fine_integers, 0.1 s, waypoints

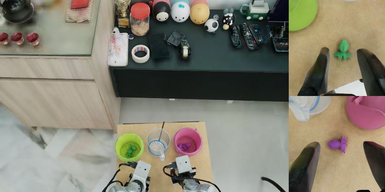R 280 -97 242, 65 12 -75, 18 -98 1, 52. L 258 49 237, 50 -24 -83, -43 -90 0, 34. Camera 59 32 1295, 46 -1 -89, -5 -100 -2
28019,-9734,24225,-28693,-2654,-10928,5163,25812,4872,23683,28220,-6372,8525,3368

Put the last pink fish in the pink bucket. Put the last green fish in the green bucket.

27457,-9684,23400,-28738,-2630,-10713,5152,25317,4487,23269,28213,-6532,8529,3426
